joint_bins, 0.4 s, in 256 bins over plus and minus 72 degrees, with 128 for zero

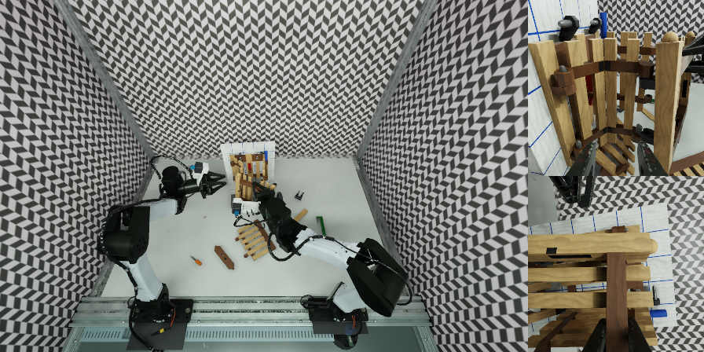R joints 47 84 45 35 22 -80, 355 -20 258, 91 41 -6, 12 -10 99, 14. L joints -4 108 58 49 72 2, 414 110 221, 24 -97 0, -97 -24 0, 31. Camera -113 -59 887, 63 1 -77, 0 -100 -1

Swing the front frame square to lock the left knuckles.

127 128 128 127 127 128 0 128 128 128 128 128 128 86
